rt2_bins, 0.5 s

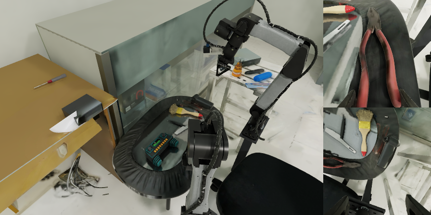R 247 -284 271, 26 12 -96, 40 -92 0, 72. L 161 -33 18, 17 -81 -55, -98 -21 1, 53. Camera -56 551 795, 46 -58 -67, -79 -61 0

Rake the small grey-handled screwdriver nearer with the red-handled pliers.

0 128 128 128 128 128 128 57 128 129 135 127 129 129 223
